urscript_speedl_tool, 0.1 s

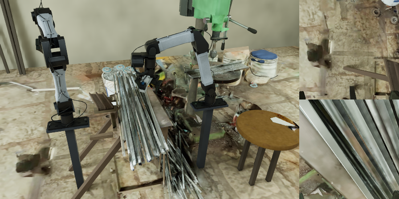R -6 622 1170, -6 100 2, -95 -7 31, 92. L -528 434 1272, -11 87 47, 97 -2 26, 92. Camera 686, 0 50 86, 100 0 0

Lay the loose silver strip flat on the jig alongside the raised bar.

speedl(in_tool([0.146, -0.049, 0.067, 0.15, 0.03, -0.84]), a=5) # right
rq_move(0) # right
speedl(in_tool([0.000, 0.000, 0.000, 0.00, 0.00, 0.00]), a=5) # left
rq_move(0) # left
